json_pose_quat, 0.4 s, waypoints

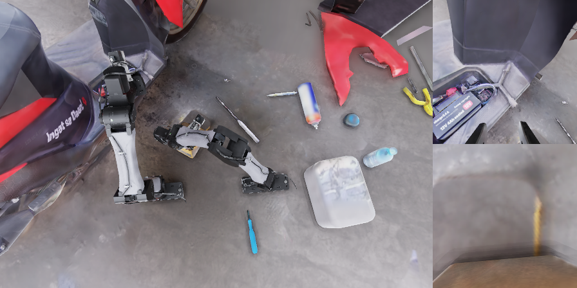R 247 68 21, 44 -29 -85, -64 -77 -7, 15. L 336 236 426, 83 1 -56, 9 -99 12, 32. Camera -164 -5 1298, 27 -2 -96, -8 -100 0
{"right": {"position": [0.247, 0.068, 0.021], "rotation": [0.059, 0.901, -0.337, 0.266], "gripper": 0.015}, "left": {"position": [0.336, 0.236, 0.426], "rotation": [0.029, 0.882, 0.069, 0.466], "gripper": 0.032}}

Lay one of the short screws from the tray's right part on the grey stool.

{"right": {"position": [0.247, 0.068, 0.020], "rotation": [0.060, 0.901, -0.336, 0.267], "gripper": 0.007}}
